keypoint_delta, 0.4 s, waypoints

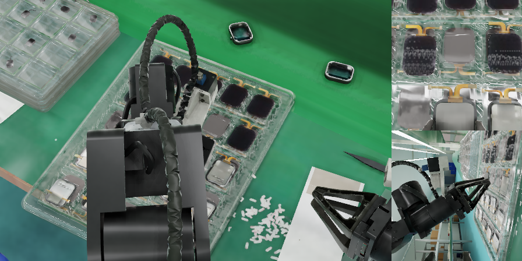R 161 742 434, -78 4 63, 8 100 4, 24. L -7 821 566, 26 81 53, 89 2 -46, 33. Camera 864, 0 81 59, 100 0 0

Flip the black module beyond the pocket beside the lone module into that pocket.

R500500500500495500501504500 L500515500495506490509509483
